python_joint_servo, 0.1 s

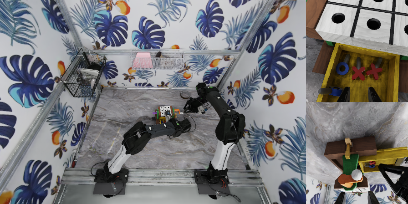R joints 6 113 103 -71 -31 105, 399 -175 158, 6 53 -84, -99 11 0, 29. L joints -61 128 98 -47 -44 -72, 331 -47 72, 68 20 -70, 29 -96 1, 24. Camera -137 54 907, 63 0 -78, 1 -100 0
right.servo_j([0.113, 1.979, 1.792, -1.237, -0.541, 1.834])
right.gripper.move(0.029)
left.servo_j([-1.058, 2.230, 1.717, -0.824, -0.770, -1.263])
left.gripper.move(0.024)

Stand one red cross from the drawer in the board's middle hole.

right.gripper.move(0.031)
left.servo_j([-1.058, 2.236, 1.725, -0.828, -0.759, -1.259])
